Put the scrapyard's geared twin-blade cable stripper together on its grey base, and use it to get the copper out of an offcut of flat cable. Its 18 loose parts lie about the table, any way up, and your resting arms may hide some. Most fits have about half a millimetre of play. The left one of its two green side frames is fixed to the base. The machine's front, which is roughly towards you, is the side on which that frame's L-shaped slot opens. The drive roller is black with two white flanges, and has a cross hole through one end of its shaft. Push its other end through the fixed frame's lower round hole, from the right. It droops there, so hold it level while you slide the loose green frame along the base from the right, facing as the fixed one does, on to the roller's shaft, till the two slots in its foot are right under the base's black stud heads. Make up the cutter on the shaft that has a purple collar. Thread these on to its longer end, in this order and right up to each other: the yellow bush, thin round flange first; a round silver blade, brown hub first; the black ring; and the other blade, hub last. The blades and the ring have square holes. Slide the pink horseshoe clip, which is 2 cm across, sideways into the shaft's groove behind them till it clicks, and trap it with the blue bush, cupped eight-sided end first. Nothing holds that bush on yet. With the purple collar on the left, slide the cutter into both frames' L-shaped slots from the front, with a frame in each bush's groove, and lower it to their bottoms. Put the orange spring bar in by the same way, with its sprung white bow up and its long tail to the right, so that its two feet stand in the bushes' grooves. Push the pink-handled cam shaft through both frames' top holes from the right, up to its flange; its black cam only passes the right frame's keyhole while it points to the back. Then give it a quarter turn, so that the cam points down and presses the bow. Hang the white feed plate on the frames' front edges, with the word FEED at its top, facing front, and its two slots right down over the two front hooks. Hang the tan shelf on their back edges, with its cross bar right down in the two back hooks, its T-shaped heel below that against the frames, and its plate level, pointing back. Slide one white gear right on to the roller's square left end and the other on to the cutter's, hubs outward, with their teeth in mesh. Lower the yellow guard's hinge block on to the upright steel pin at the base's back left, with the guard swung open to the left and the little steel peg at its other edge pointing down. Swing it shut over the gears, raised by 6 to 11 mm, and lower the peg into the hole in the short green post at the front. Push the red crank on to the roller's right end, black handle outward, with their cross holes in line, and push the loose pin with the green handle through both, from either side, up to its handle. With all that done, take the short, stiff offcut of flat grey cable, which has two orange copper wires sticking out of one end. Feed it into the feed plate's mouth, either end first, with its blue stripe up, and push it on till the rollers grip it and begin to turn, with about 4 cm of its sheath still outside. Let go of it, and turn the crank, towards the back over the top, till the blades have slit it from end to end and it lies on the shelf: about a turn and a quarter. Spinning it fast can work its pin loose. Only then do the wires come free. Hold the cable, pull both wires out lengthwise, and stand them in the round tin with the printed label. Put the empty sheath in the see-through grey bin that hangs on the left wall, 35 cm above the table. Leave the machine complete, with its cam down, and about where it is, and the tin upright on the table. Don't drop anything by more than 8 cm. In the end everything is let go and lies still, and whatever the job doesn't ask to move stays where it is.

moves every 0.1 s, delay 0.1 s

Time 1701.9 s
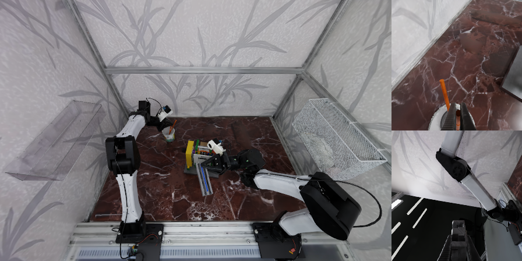C551 R510631306403484482482598507016 L468667394573558537546500411005

L508504498498502502496
L508502498498502502496
L508500498
L507498498
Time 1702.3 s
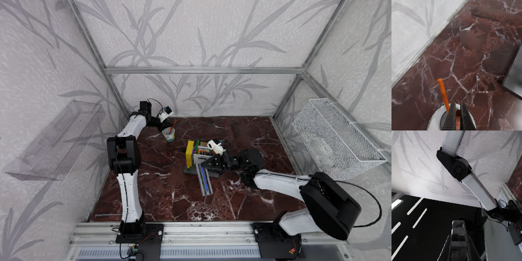C551 R510631306403484482482598507016 L469669394572559536545500411005

L506497498
L506496498
L506496498
L506497498
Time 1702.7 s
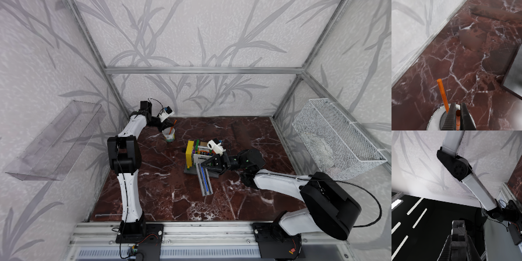C551 R510631306403484482482598507016 L469668394572560536545500411005

L504499498
L503500498
L502500499
hold
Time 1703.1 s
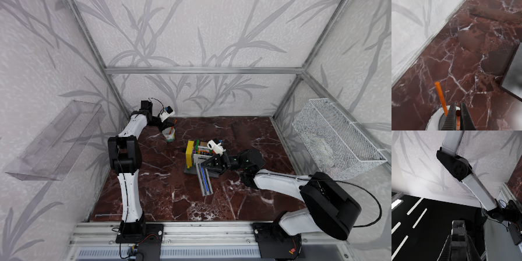C551 R510631306403484482482598507016 L470668394572560535544499410005

L502500499
L502499499
L502499499
L502499499
L502499499
L502499499
L502499500
L502499500
L502499500500501499524
L502500499500501499524
L502500499500501499517
L502500499
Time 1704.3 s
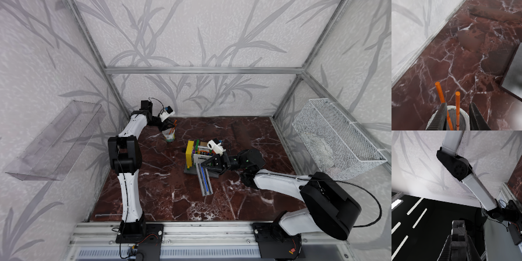C551 R510631306403484482482598507016 L470668394572560535544500410027

L502500499
L502500499
L502500499
L502500499
L502500499
L502500499
hold
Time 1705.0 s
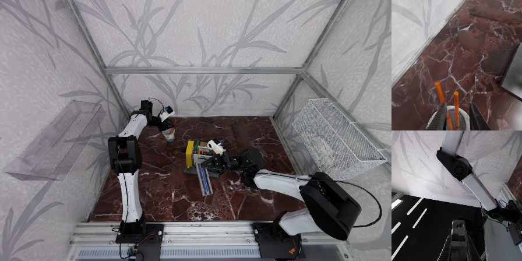C551 R510631306403484482482598507016 L470668394572560535544499410027

hold
hold
hold
hold
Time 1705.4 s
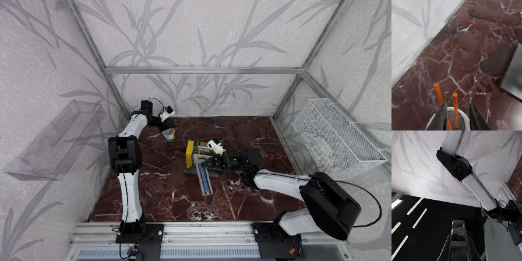C551 R510631306403484482482598507016 L470668394573559535544499410027

R496493513497505500490 L494492497500500500505
R492486526495511500490 L489482495500499501505
R489480539492516501490 L486474493
R488476546491520501490 L484466493
R492482537492517501490 L484468494
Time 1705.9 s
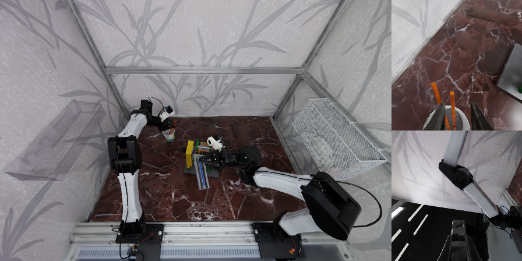C551 R507626315402482495482598503016 L469664392573560534543498410031

R494484539491519500490 L486464491503500501500
R494483542490520499490 L489460489505501501500
R496483533493516500490 L492462490505501501500
R499481535493518500490 L498456490510502501500
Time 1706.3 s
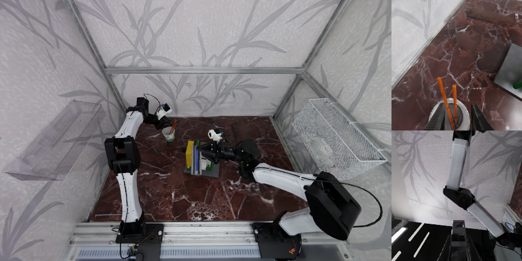C551 R506623324402483511483599498016 L466661391573560533542498409031

R501483536492520499490 L502451489514504502500
R504481541491523498490 L507445487518505503500
R507478542492524498490 L510445487520506503500
R510481541492525497490 L511450486521506503500
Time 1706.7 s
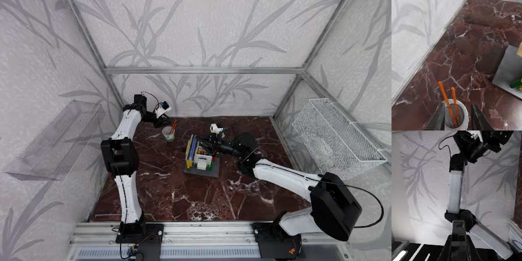C551 R506619336406488533484598492016 L467651388573557537538511408031

R511485541492525497490 L513454487521507503500
R513490541492526496490 L513456487521507503500
R514491540493526496490 L512454487522507503500
R517493537493526495490 L512454485522506503500
